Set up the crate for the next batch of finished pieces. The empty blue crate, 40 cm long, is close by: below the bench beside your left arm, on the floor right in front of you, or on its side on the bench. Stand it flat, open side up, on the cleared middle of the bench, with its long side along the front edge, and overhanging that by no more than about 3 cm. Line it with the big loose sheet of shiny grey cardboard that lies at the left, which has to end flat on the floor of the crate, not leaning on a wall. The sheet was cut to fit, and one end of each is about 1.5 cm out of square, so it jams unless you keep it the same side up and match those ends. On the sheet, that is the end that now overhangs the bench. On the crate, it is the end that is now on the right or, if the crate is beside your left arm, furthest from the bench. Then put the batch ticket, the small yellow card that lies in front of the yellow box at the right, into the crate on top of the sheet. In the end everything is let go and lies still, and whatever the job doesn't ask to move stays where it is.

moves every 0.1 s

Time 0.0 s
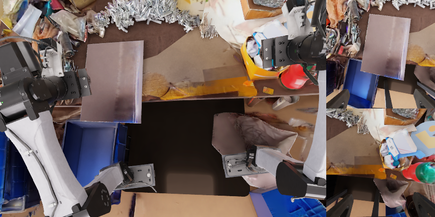C574 R561638325492585551599503510092 L423640306491587549599503513092

R493504501502496499460 L497507496499500499464
R487507502504491498460 L494515493497500499464
R479510503508485497477 L491524488496501498481
R472506505514480496500 L491524486497502498500
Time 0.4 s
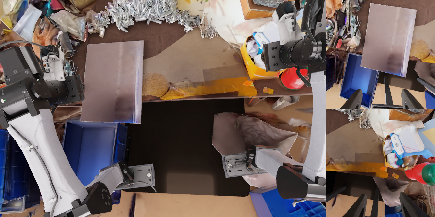C574 R558644324490587549598502517051 L420647303492591542599502515056

R467503506518477496500 L491525484499503498500
R464503509520475497500 L491525485500504498500
R462503512521474497500 L491527485500504497500
R461504513521473498500 L491528487500505497500
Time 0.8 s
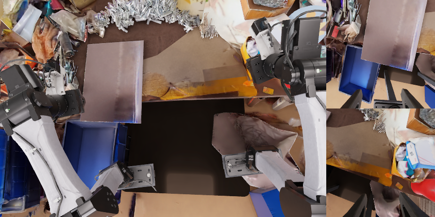C574 R548651323481582555592496539051 L416659296494593535599500516056

R460503514522473498500 L492529487500505497500
R460502513522473498500 L493529487500505497500
R459501512523472498500 L492528487500505498500
R459500511523472498500 L492528487500505498500
